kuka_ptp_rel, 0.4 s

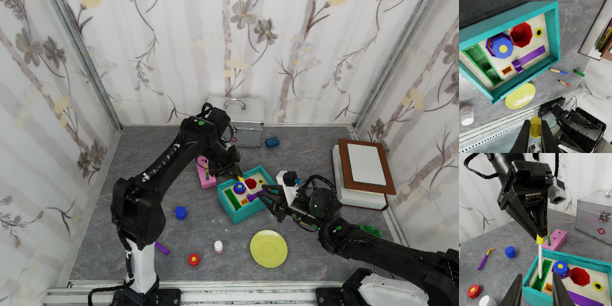R joints 37 65 23 35 -19 7, 260 -48 213, 57 81 -13, 79 -58 -17, 32. L joints -29 111 109 -72 33 -44, 319 27 216, -7 -56 -82, 18 -82 55, 13. Camera -127 59 881, 63 -1 -78, -1 -100 0

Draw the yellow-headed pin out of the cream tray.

R: PTP_REL {A1 0.06, A2 -0.03, A3 0.01, A4 -0.06, A5 0.02, A6 0.06}
R: GRIP(31.6)
L: PTP_REL {A1 0.03, A2 -0.12, A3 0.15, A4 -0.35, A5 0.06, A6 -0.12}
L: GRIP(0.0)
